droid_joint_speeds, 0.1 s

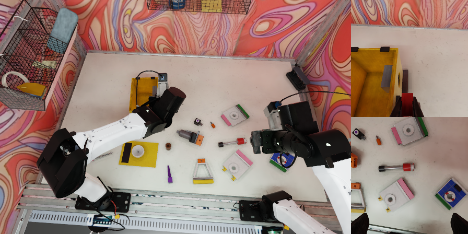R joints 18 54 66 -75 3 7, 196 -250 217, 43 8 -90, 17 -99 0, 91. L joints -43 89 61 -13 -41 -29, 377 101 179, 86 9 -50, 10 -100 -1, 12. Camera -87 24 853, 48 3 -88, 6 -100 0

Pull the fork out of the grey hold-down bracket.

[0.00, 0.00, 0.00, 0.00, 0.00, 0.00, 0.00, 0.00, -0.02, 0.10, -0.11, 0.00, 0.00, 0.92]
